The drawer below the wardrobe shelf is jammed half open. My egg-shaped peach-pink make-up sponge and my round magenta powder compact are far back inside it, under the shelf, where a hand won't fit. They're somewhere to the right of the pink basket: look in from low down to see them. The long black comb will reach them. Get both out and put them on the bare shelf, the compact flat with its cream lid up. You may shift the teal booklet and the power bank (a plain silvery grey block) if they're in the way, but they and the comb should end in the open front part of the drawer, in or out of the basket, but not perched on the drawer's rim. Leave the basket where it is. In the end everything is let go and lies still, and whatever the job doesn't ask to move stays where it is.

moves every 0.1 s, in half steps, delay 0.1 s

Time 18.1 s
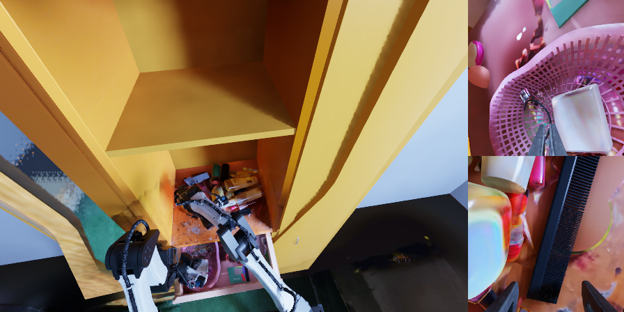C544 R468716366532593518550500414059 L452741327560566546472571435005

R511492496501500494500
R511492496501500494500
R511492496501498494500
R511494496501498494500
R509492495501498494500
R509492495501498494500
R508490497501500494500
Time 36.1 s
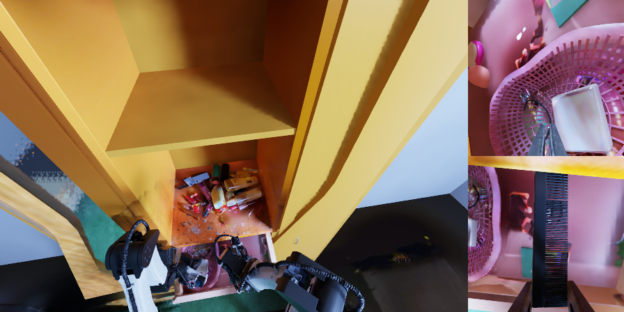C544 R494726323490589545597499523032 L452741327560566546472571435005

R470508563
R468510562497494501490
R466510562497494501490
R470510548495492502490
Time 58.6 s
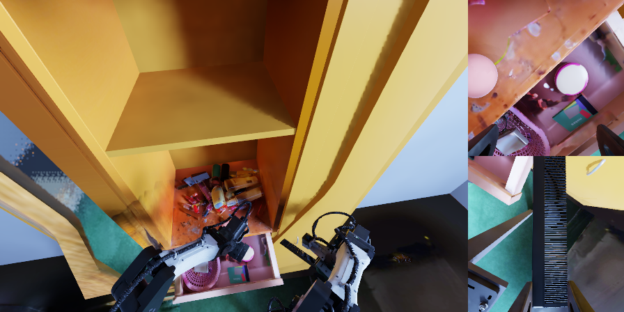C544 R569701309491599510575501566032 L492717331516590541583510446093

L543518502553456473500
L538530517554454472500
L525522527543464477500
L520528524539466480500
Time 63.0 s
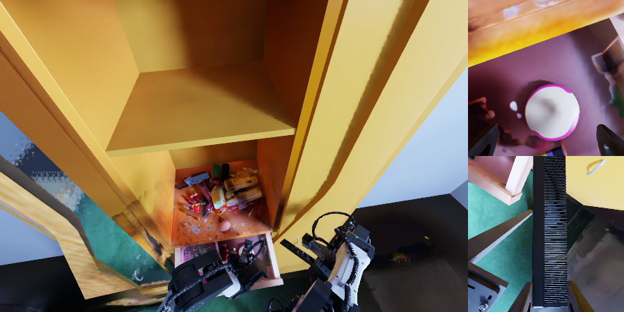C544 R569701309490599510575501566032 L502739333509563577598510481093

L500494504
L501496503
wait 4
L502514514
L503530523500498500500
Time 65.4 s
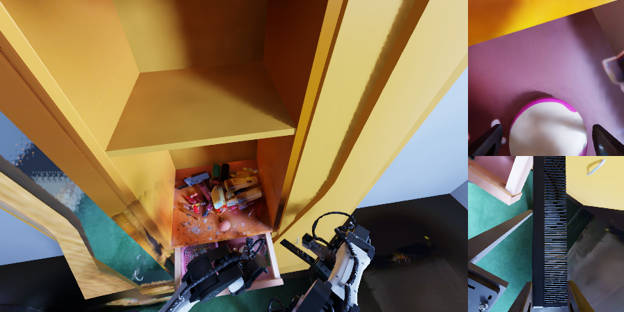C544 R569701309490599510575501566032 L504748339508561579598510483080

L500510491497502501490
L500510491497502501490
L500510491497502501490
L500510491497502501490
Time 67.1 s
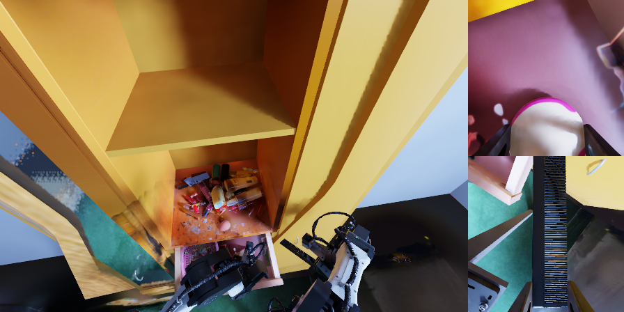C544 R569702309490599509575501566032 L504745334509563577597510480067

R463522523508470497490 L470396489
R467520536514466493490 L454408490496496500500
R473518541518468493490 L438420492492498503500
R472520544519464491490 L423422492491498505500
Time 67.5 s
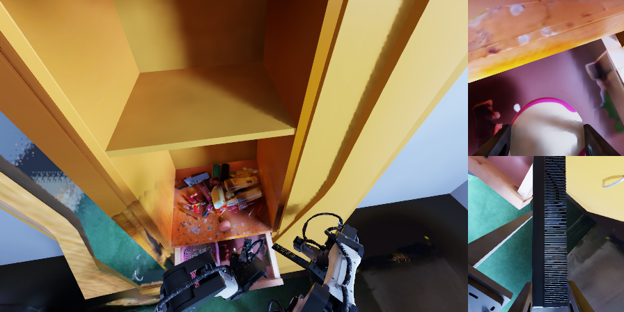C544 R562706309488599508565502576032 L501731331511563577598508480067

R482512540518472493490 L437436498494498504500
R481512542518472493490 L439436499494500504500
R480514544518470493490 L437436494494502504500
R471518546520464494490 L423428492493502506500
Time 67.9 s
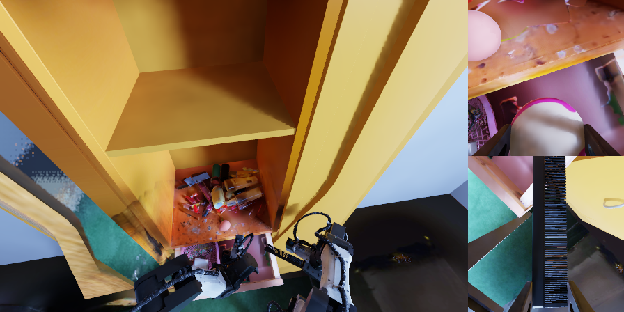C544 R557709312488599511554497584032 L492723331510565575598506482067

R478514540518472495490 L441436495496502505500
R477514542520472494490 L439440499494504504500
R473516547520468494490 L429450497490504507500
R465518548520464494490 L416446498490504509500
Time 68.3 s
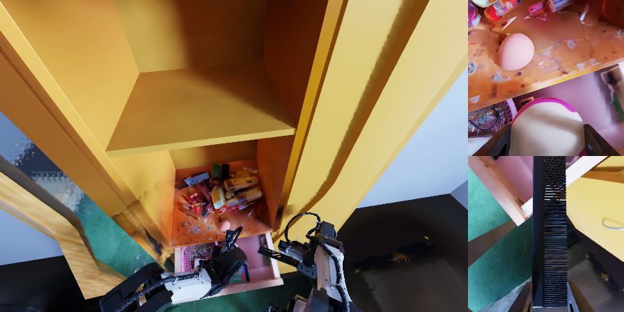C544 R552712315487598513542493590032 L484714332511567574598504483067

R464520552522462495490 L418456516489504506500
R461524553523462497490 L421474530487506505500
R459526552521464496490 L424492538484508506500
R454530554522464499490 L433494542485510504500
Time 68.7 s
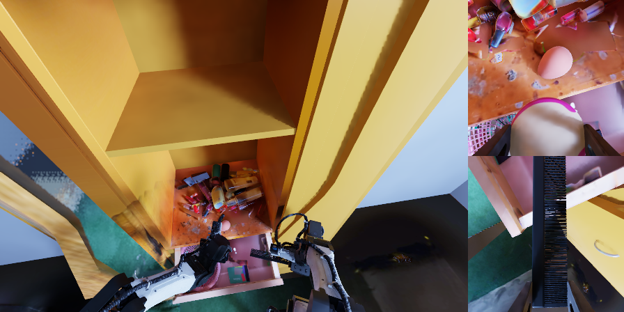C544 R546716318486598516525488596032 L470711337507571570599503487067

R451532557526466501490 L446490548488514501500
R447534560527468503490 L452486559492514499500
R460524555525476502490 L474482550495514498500
R453526560529476504490 L474484550495514498500
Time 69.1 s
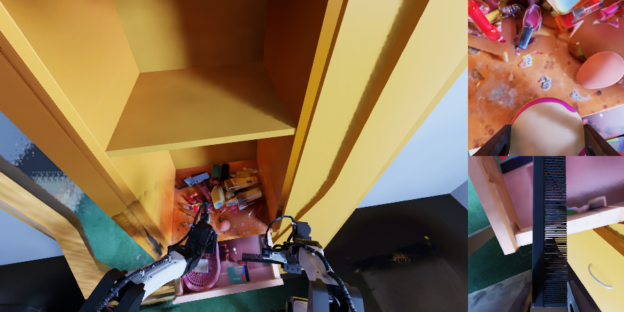C544 R538722321482596519511483598032 L458713345506576565599503487067

R443530564532472508490 L469486554495514498500
R434536565532470508490 L463488558495512498500
R430538569533470510490 L466498546496510498500
R429536576538472513490 L485504528499512497500
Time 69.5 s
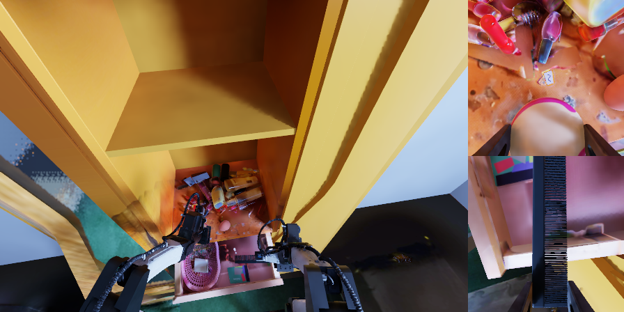C544 R530729325476594523498476597032 L452715352507579561599501486067

R440526572536478514490 L499502517501512498500
R452522564530484516490 L505502518505510498500
R460522561528488517490 L502506521508506497500
R466528553522490519490 L500506515508506497500
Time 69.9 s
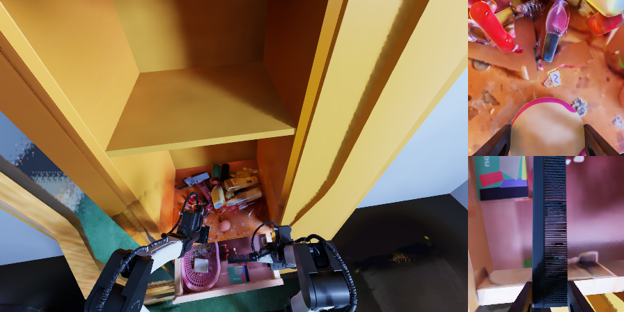C544 R524736330469591528493468595032 L452718353510580560599501483067

R468532543520490520490 L499504508503504499500
R469532541519490522490 L496504498
R469532541519490522490 L495504496
R478516539519492517490 L495504496
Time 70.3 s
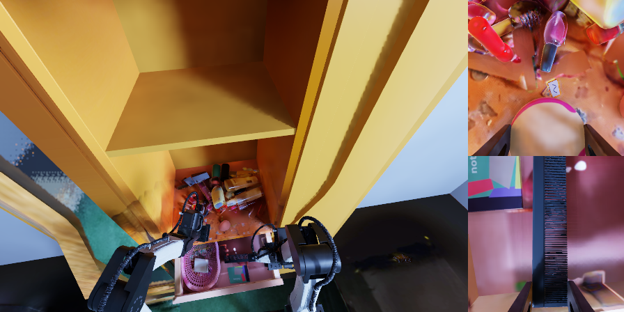C544 R521743331461588527493468595032 L453718355510578561598501482067

R485500539519494511490 L495504496
R487488540521494507518 L495504496498504499527
R490490533517494505518 L495504496498502499527
R492492527514494504514 L495500496500502500515
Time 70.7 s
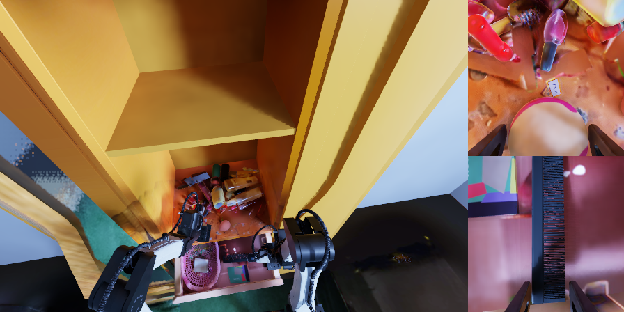C544 R520744332458586529493465593048 L452719355511579560598500482093

R493494525512494503500 L499494497
R494496524512496503500 L499492497
R494496524510496502500 L498492499
R500464520510496502500 L498456490
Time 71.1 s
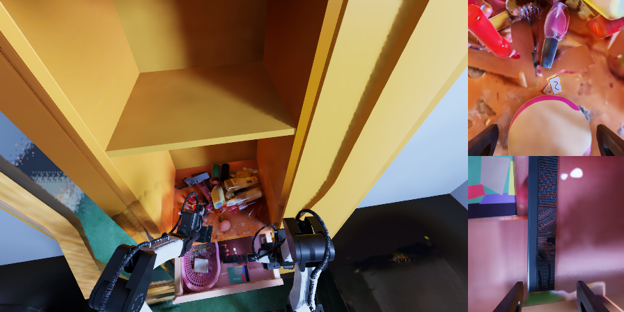C544 R519744332457585529493464593049 L452720354511579560598500481093

R506430516510496502500 L499420482
R512400508513496501500 L497386468506500501500
R515390491508496501500 L499358462512498499500
R516398463 L498352451512498499500
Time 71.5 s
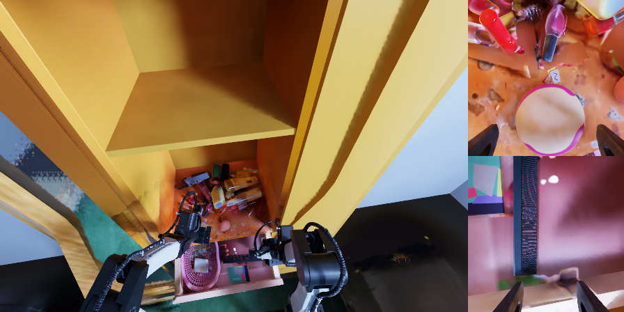C544 R522730336457582538494455589049 L451710350511579560598500481093

R517406442491494500500 L497360437506498501500
R516404435490494502500 L494370425504496502500
R513398436490492502500 L489372416501494503500
R506430452490492502500 L486408437501492503500
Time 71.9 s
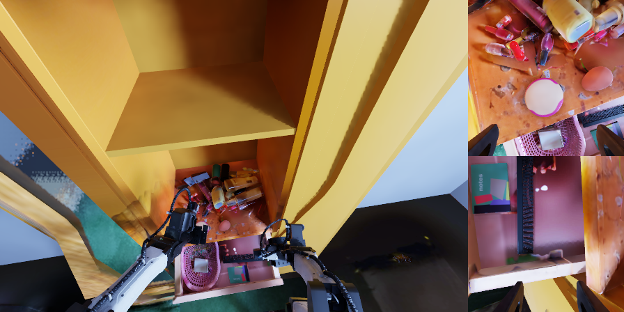C544 R526714328458582539495455589049 L452691342514576563598499479093

R497466468490492502500 L485444460501492503500
R494498480490492502500 L486482478497494503500
R494502493495494502500 L487494485497494503500
R496500505 L490494493499496502500
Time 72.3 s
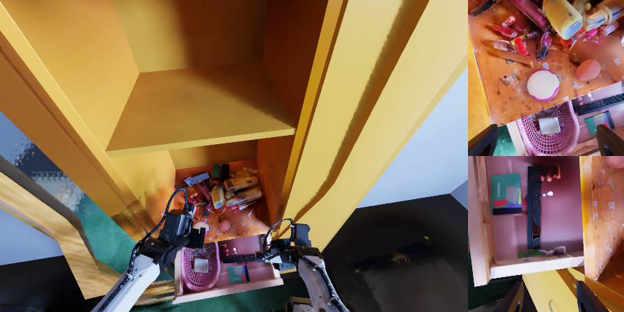C544 R526710324457583534493459591049 L451687337513578562598499480093

R497500507 L491498496
R496502509 L494502495499498502500
R498502510 L491506496
R498502510 L491506496499498502500
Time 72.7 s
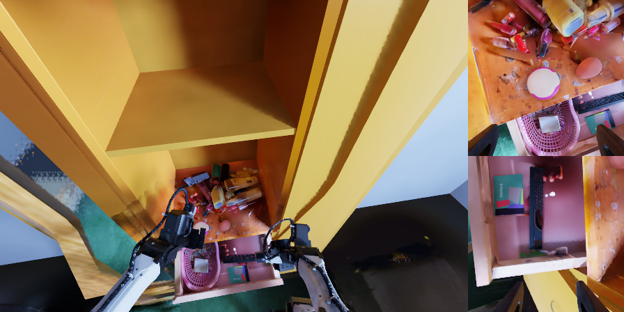C544 R526711324457584533493460591049 L451688337513578561598500480093

R498502510 L491502496
R496500509 L495494498
R496500509 L495492498
R496500509 L495492498
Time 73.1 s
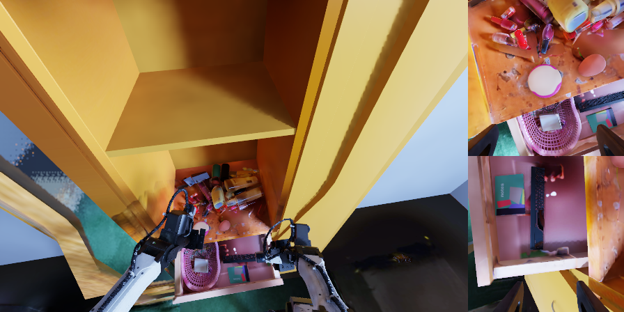C544 R526711323457584533493460592049 L451690337512579559598500480093

R497500507 L495492498
R496500509 L495492498
R496500509 L495492498
R497500507 L496490498
R496500509 L496488498
R496500509 L498488499
R496500509 L498488499
R496500509 L498488499
R496500509 L498488499
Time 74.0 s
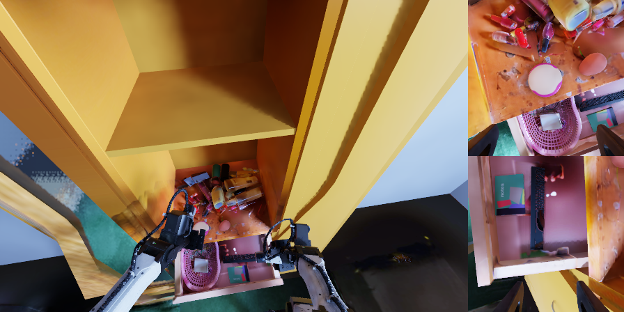C544 R526711323456584533493461592049 L450690337512580559598500480093

R496498509 L498488499
R498496510 L498490499
R500496511 L498492499
R500496509
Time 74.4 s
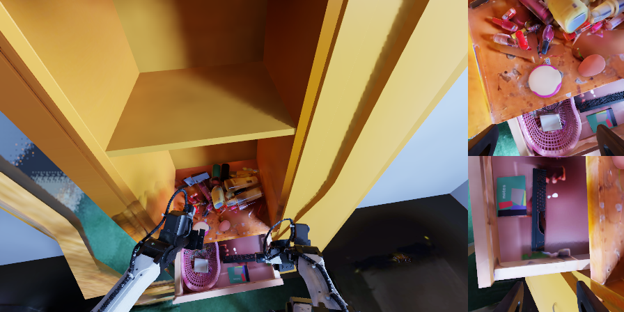C544 R526711323456584532492461592049 L450689337512579561598500480093

R500496509
R500496509
R500496509
R500496509
R500496509
R500496509
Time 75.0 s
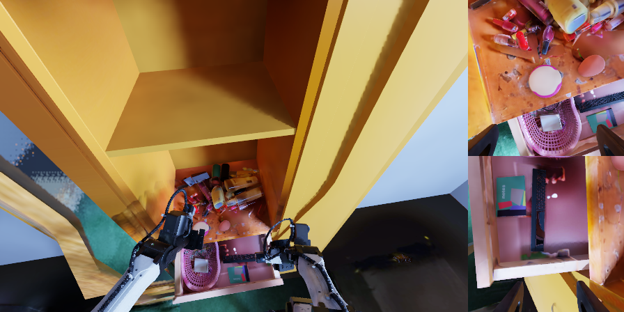C544 R526711324455583532492460591049 L450689337512579561598500480093

R499498506
R500498504
hold
hold
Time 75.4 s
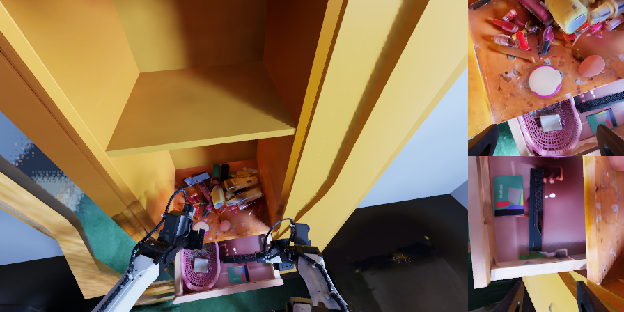C544 R526711324456583533492459591049 L450689337512578561598500480093

hold
hold
hold
hold
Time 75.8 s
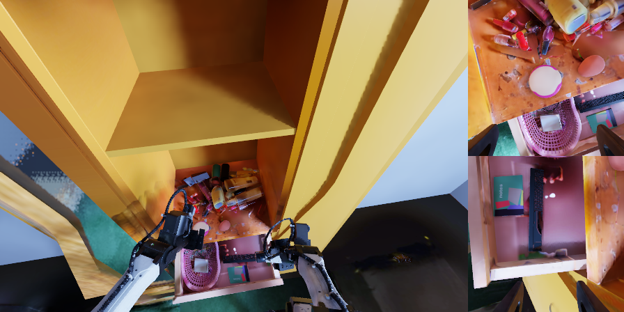C544 R526711324456583533492459591049 L450689337512578561598500480093

done
